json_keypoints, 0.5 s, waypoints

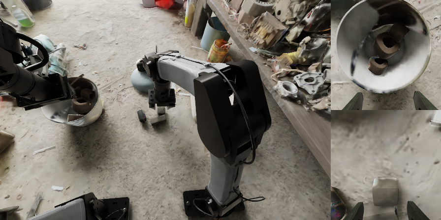R 357 -38 48, 0 0 -100, -2 -100 0, 55. L 321 281 199, 36 10 -93, 27 -96 0, 66. Camera 60 -10 557, 48 -8 -87, -8 -100 4
{"right": {"points": [357.4, -38.1, 168.4, 358.3, -1.0, 48.3, 356.6, -75.8, 48.4]}, "left": {"points": [277.4, 268.4, 310.0, 332.3, 239.4, 198.7, 308.9, 322.0, 198.7]}}

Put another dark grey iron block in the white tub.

{"right": {"points": [356.3, -38.6, 136.6, 356.8, -1.8, 16.4, 355.2, -76.3, 16.7]}, "left": {"points": [277.5, 268.3, 310.0, 332.3, 239.5, 198.7, 308.9, 321.8, 198.8]}}
